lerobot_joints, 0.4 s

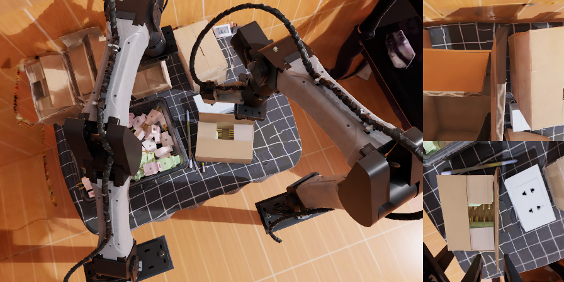R joints 11 80 66 -68 -12 -55, 248 -146 140, 9 23 -97, 92 -39 -1, 26. L joints -28 135 139 -79 -1 -25, 451 -8 149, 24 -10 -97, -6 -99 9, 3. Camera -9 12 808, 30 -10 -95, -33 -95 0
{"right_j1.pos": 10.6, "right_j2.pos": 80.1, "right_j3.pos": 65.9, "right_j4.pos": -68.0, "right_j5.pos": -12.1, "right_j6.pos": -55.2, "right_grip.pos": 28, "left_j1.pos": -28.2, "left_j2.pos": 134.8, "left_j3.pos": 138.5, "left_j4.pos": -78.9, "left_j5.pos": -1.1, "left_j6.pos": -24.9, "left_grip.pos": 3}

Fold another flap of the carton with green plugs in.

{"right_j1.pos": 10.6, "right_j2.pos": 80.1, "right_j3.pos": 65.9, "right_j4.pos": -68.0, "right_j5.pos": -12.1, "right_j6.pos": -55.2, "right_grip.pos": 29, "left_j1.pos": -28.0, "left_j2.pos": 134.5, "left_j3.pos": 138.6, "left_j4.pos": -78.1, "left_j5.pos": -0.4, "left_j6.pos": -25.3, "left_grip.pos": 2}
